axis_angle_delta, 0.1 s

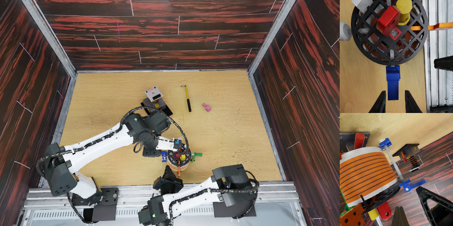R 82 -16 153, 90 0 -43, 21 87 44, 0. L 149 19 168, -7 -27 -96, -99 12 4, 28. Camera -108 -8 936, 50 -3 -86, -3 -100 1

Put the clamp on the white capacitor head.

right position: 0.0 0.0 0.0; rotation: -0.04 0.32 -0.95 0.1
left position: 0.1 -0.4 1.0; rotation: -1.00 -0.02 0.00 1.9; gripper: 2.7
